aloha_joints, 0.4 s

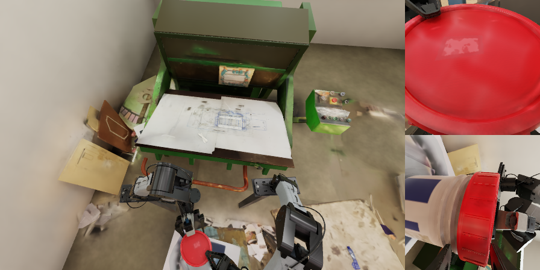R joints 149 128 86 -57 63 16, -251 15 225, 52 72 -45, 34 31 89, 42. L joints -100 124 12 75 58 35, -184 78 159, -91 -27 -32, -28 96 -2, 81. Camera -149 30 1021, 46 -1 -89, -4 -100 -1
[-1.739, 2.162, 0.202, 1.301, 1.015, 0.603, 0.88, 2.599, 2.241, 1.502, -0.989, 1.095, 0.278, 0.46]

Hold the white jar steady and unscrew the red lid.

[-1.739, 2.162, 0.202, 1.301, 1.020, 0.608, 0.85, 2.603, 2.255, 1.520, -1.000, 1.120, 0.280, 0.47]
